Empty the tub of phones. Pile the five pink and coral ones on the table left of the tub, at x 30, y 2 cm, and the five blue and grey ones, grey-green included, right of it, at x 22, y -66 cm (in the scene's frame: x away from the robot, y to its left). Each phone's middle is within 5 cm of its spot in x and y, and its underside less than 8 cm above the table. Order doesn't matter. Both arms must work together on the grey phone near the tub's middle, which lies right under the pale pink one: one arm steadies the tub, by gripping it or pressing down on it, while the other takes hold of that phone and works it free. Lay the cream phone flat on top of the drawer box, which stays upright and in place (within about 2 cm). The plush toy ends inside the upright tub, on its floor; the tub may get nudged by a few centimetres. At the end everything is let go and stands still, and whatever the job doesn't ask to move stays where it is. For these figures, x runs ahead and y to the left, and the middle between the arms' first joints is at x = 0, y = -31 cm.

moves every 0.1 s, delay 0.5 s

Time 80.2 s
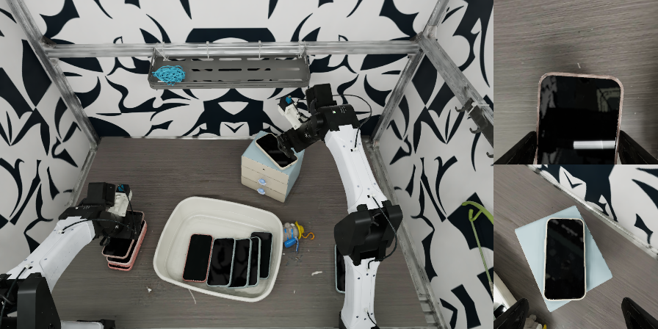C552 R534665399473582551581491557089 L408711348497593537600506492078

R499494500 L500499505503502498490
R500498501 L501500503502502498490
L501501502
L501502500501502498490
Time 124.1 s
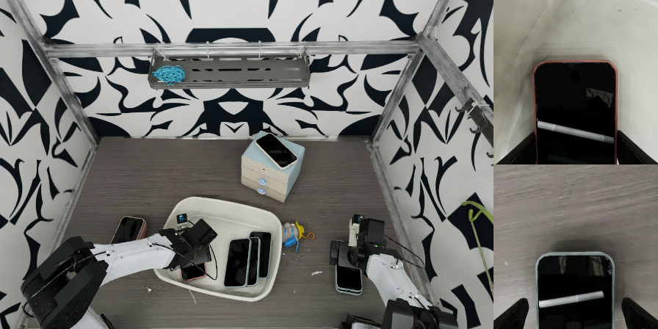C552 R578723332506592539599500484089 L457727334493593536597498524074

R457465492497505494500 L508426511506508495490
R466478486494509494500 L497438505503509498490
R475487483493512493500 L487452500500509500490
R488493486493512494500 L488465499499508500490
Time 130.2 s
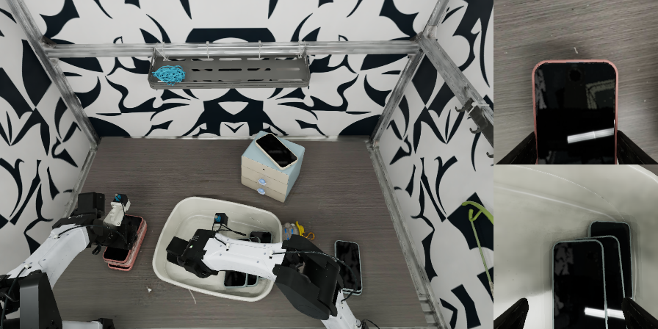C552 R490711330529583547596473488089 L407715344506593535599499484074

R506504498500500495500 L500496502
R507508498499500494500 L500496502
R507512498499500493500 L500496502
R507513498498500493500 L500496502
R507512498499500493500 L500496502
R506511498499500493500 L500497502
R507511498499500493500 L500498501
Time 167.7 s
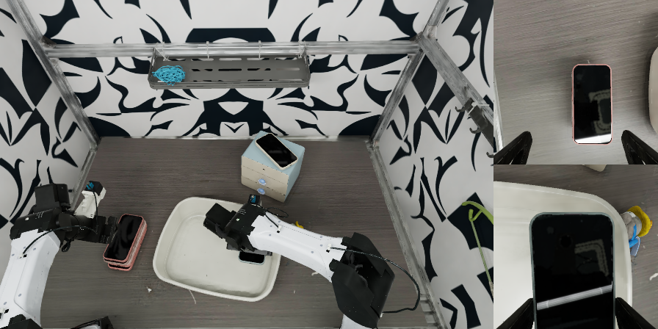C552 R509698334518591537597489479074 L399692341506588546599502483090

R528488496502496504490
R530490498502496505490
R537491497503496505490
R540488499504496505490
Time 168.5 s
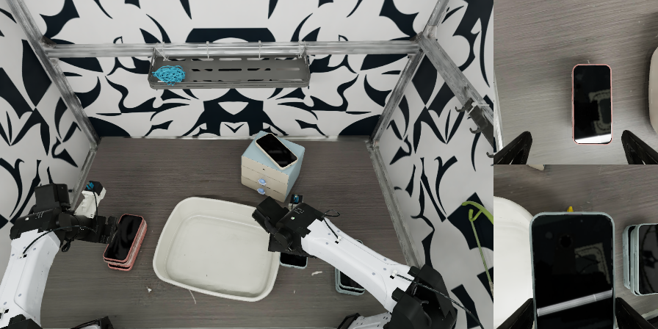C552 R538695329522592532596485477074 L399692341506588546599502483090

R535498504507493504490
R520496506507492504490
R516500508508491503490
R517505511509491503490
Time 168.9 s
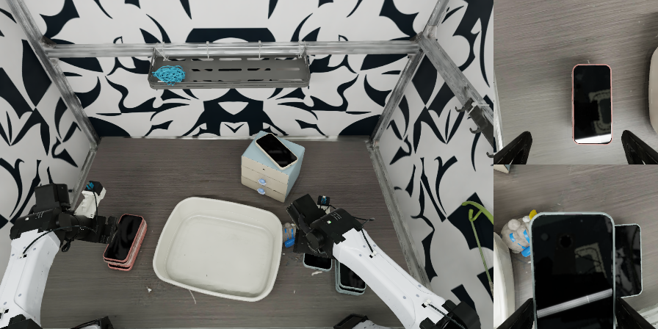C552 R553694327521593531596487475074 L399692341506588546599502483090

R527511511509493503490
R519504512510494502490
R512505515511492502490
R507506517512491501490
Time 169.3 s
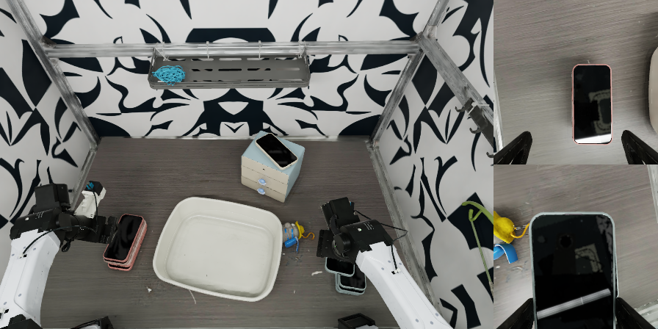C552 R565697325520593530596487476074 L399692341506588546599502483090

R510509515511493502490
R507507516511494501490
R503504519512494501490
R500500520513494501490
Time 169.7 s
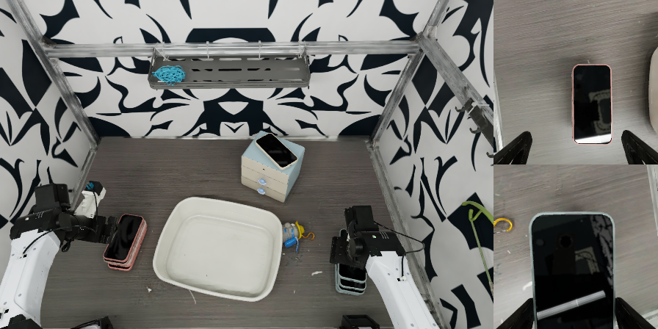C552 R574704324519594528596488476074 L399692341506588546599502483090

R499498517511496501490
R498496515509496501490
R497496513508497501490
R497497511507497501490
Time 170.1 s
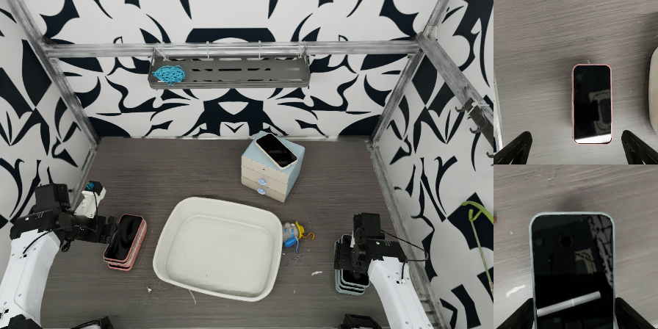C552 R577711322518594528597488478074 L399692341506588546599502483090

R496498509507497501490
R496498508506498502490
R496498508506498502490
R497497508506498502490
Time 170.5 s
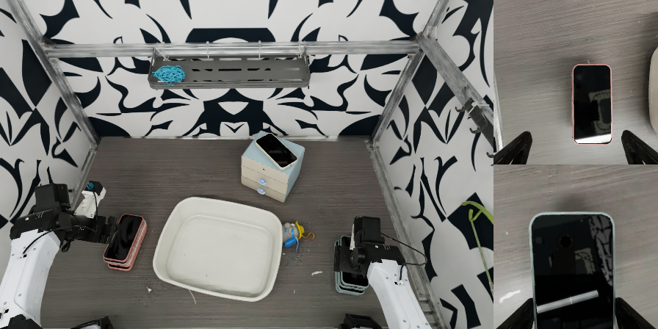C552 R578713323517594529597488480074 L399692341506588546599502483090

R496497508506497502490
R496497508506497502490
R496497508506498502490
R496497508506498502490
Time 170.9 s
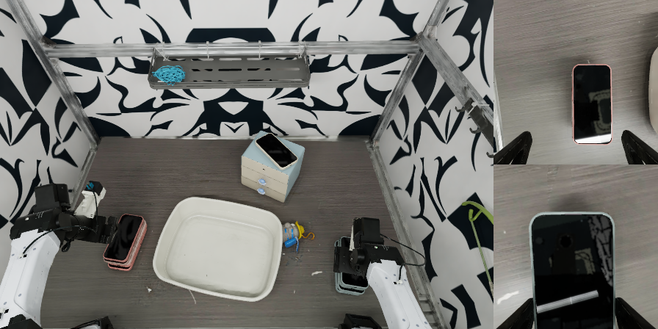C552 R578714322517594529597488480074 L399692341506588546599502483090

R496497508506497502490
R496497508506497502490
R496497508506497502490
R496497508506498502490
R496497508506498502490
R497496508505498501490
R497496508505498501490
R497496508505498501490
R497496508505498501490
R497496508505498501490
R497496508505498501490
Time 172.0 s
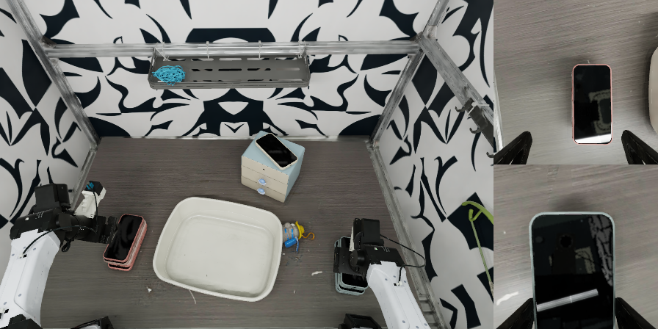C552 R578715322517594530597488480074 L399692341506588546599502484090

R498496507504498501490
R498496507504498501490
R498496505503499501490
R499496504
R499496504
R499496504
R499496504
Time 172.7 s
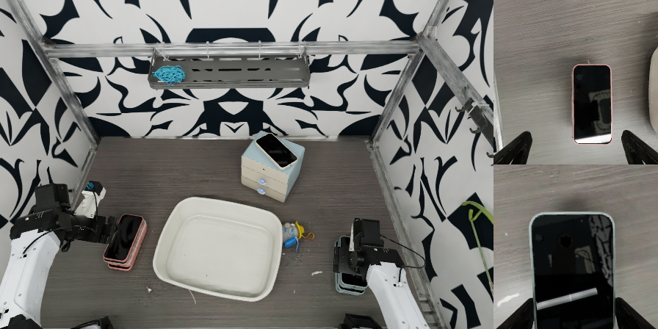C552 R577715323516593531598489481074 L399692341506588546599502484090

R500496504
R500496504
R500496504502500501517
R499496504502500500517
R499496504502500500515
R500497501
R501497500
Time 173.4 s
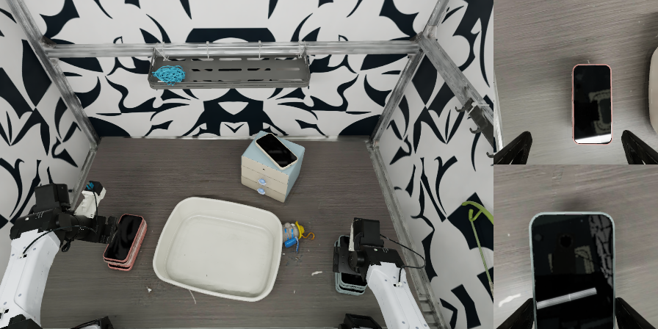C552 R577715323516593532598489481074 L399692341506588546599502484090

R501498499
R500493500502500500500
R500489500505500500500
R499478503510502500500
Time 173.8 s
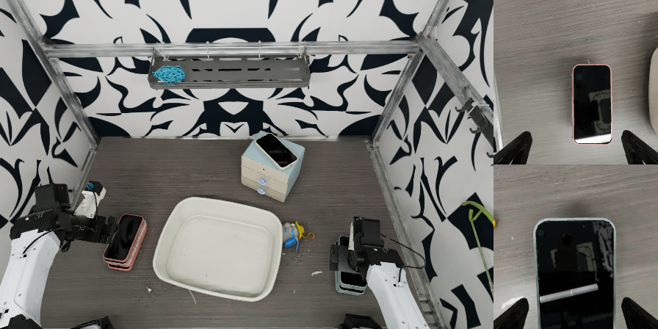C552 R577714325516593534598490481089 L399692341506588546599502484090

R497469505513503500500
R491472506507508504500
R485475508500513508500
R478482510494519513500
R476490508490523515500
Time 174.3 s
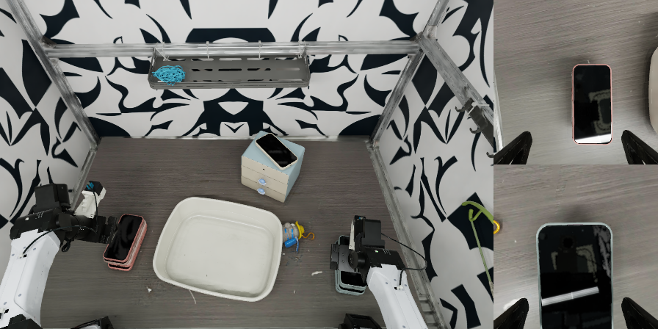C552 R577711326516591539598491481089 L399692341506588546599502484090

R475496505488527516500
R474498505488528515500
R473496507489529515500
R472498507489529516500
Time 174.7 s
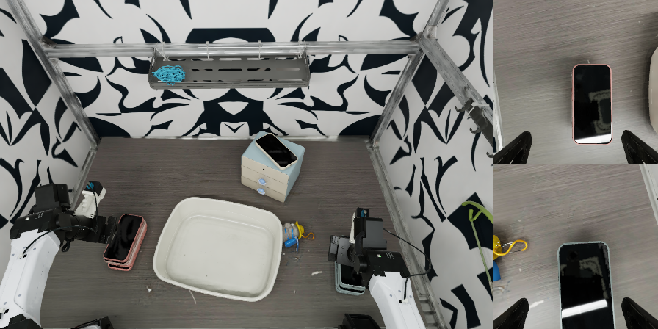C552 R572702331513588547597499476089 L399692341506588546599502484090

R471499506489529517500
R470499506489528517500
R468499507488527517500
R468499508488527517500
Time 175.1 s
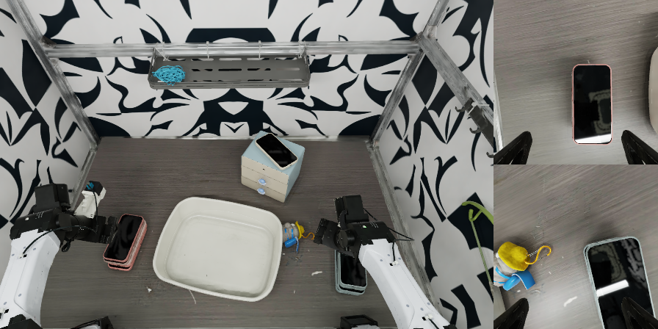C552 R562702336507594534589510456089 L399692341506588546599502484090

R468499507487527516500
R468499506487526516500
R467499507487526516500
R467499507487526516500
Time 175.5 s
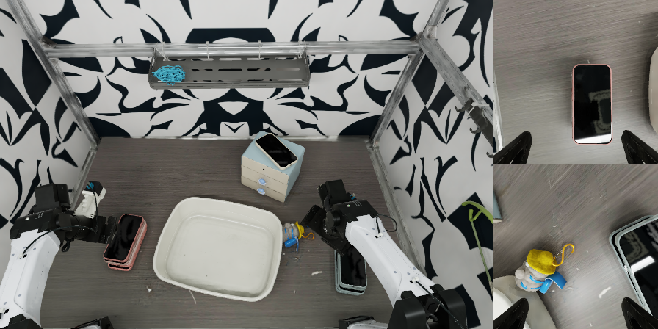C552 R552702341498596526574519436089 L399692341506588546599502484090

R468500506487525516500
R472499505487523514500
R478499503489519511500
R482502502491516509500
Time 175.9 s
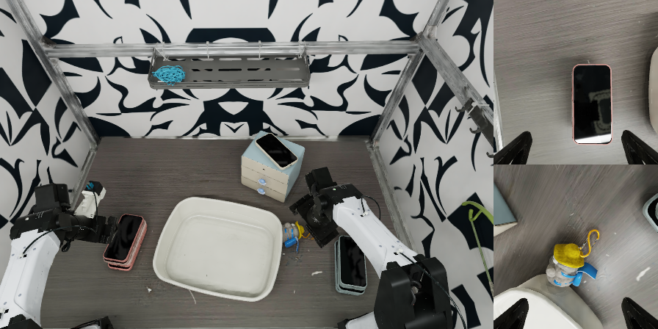C552 R541702346487597520554524419089 L399692341506588546599502484090

R486505501492513507500
R488507501493511505500
R492506500494508503500
R495506499496505502500
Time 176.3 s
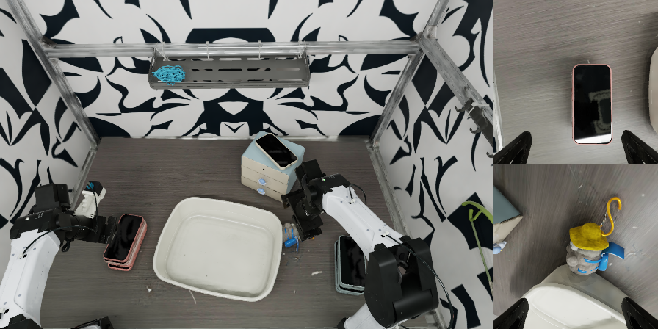C552 R532702350476596515533523408089 L399692341506588546599502484090

R497507498496504501500
R498510496496503500500
R500514494495502499500
R501515493494502498500
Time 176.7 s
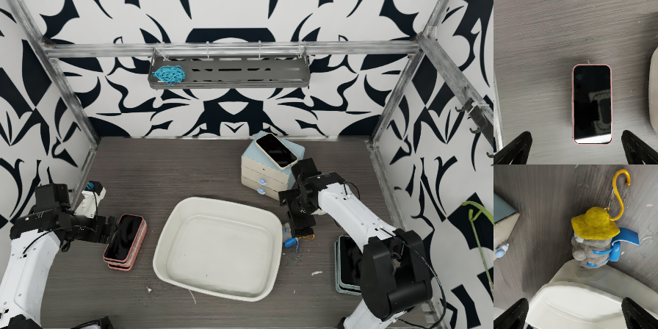C552 R529704351472595514523521405089 L399692341506588546599502484090

R501512493495502498500
R501509493495502498500
R501507492495502498500
R501507492495501498500
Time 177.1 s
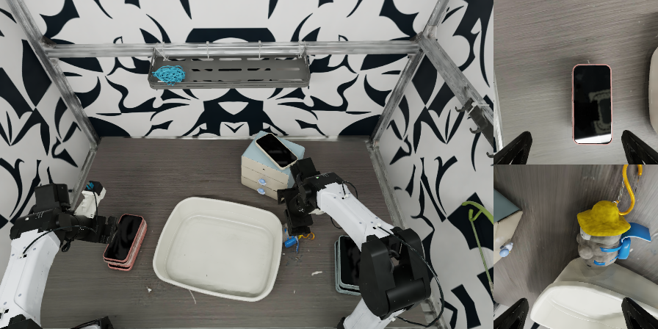C552 R528705353469594516520523405089 L399692341506588546599502484090

R502507492495501498500
R502507492495501498500
R502507491495501498500
R502507491495501498500
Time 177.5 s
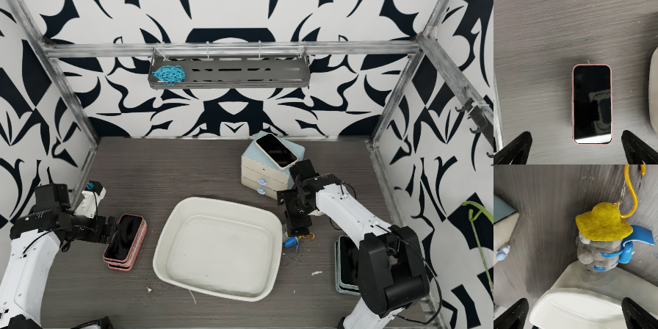C552 R527706353469594516520523405089 L399692341506588546599502484090

R502507491495501498500
R502506491495501498500
R502506491495501498500
R502506492495501498500
R502506492495501498500
R502506492495501498500
R502506492495501498500
R502506492495501498500
R502505492495501498500
R502503494496501499500
R502501496
R501500498
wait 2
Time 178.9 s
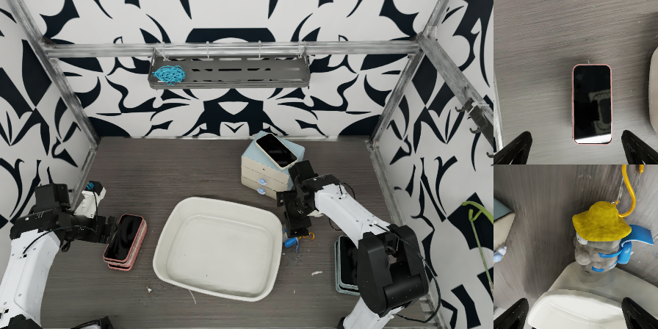C552 R527707352470594513519520404089 L399692341506588546599502484090

hold
hold
R502504500498501499500
R502509501497501499500
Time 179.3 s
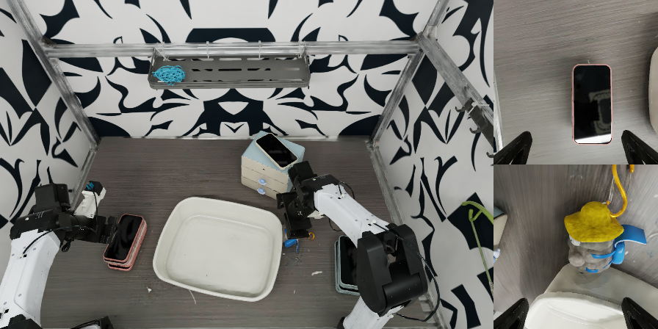C552 R527708351470595512519518404089 L399692341506588546599502484090

R502513502496501499500
R503514504496501499500
R503513504496501499500
R502512506497501499500
R503512505497501499500
R503512505497501499500
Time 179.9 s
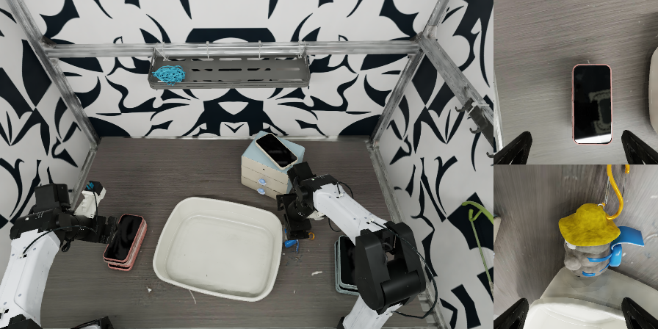C552 R528710350471595509519515403089 L399692341506588546599502484090

R502511505497501499500
R502510505497501499500
R502507505
R502503506
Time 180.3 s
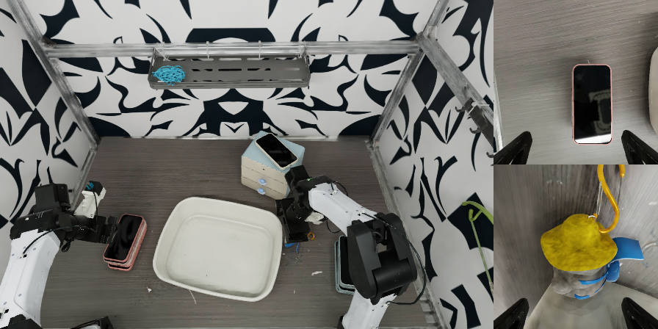C552 R528717349474596502519507402089 L399692341506588546599502484090

R502502506500501500500
R502504504
R502506504498501499500
R502506504
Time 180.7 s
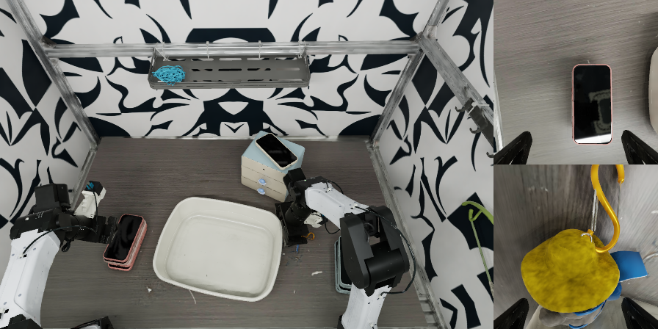C552 R528721348475597497519501402089 L399692341506588546599502484090

R502504505
R501501506
R501499506
R501499506
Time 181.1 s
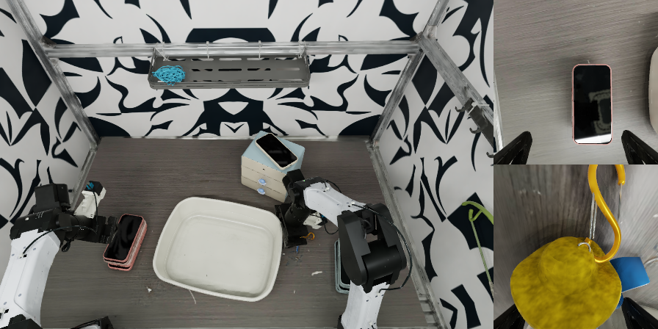C552 R528723348476597495519499402089 L399692341506588546599502484090

R501499505
R501499505
R501499505
R501499505
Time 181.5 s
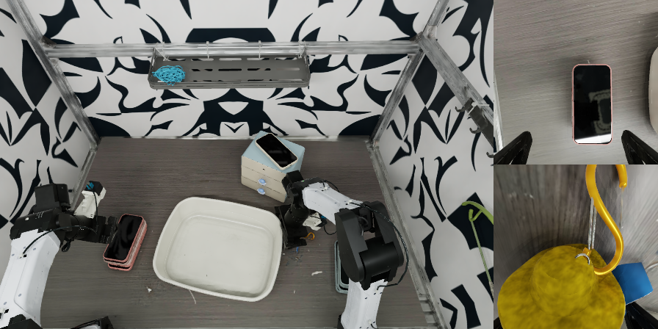C552 R529724348476597494519498402089 L399692341506588546599502484090

R501499505
R501499505
R501499505
R501499504
R501499503
R500498503
R500499502
R500499502
R500498502
R500499502
R500499502
R500498502
R500499502
R500499502
R500499502
R500498502
R500499502
R500499502
R500499502500500500460
R500499502500500500460
R500498502500500500460
R500499502500500500460
R500498502500500500460
R501499501500500500460
